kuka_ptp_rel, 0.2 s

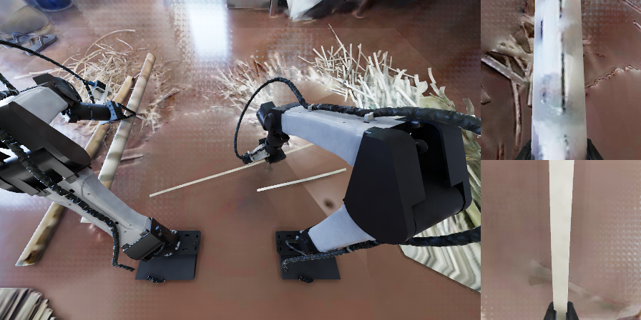R joints 20 105 70 -56 0 -91, 300 -120 54, -1 -1 -100, 93 36 -1, 9. L joints 37 131 112 -47 35 21, 481 474 114, 62 -26 -75, 3 -94 35, 40. Camera 56 -6 557, 43 0 -90, 0 -100 0

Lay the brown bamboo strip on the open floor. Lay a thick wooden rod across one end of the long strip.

R: PTP_REL {A1 2.56, A2 1.49, A3 1.87, A4 -0.49, A5 -0.05, A6 4.63}
R: GRIP(0.0)
L: PTP_REL {A1 0.03, A2 0.05, A3 0.13, A4 -0.10, A5 0.02, A6 0.04}
L: GRIP(0.0)
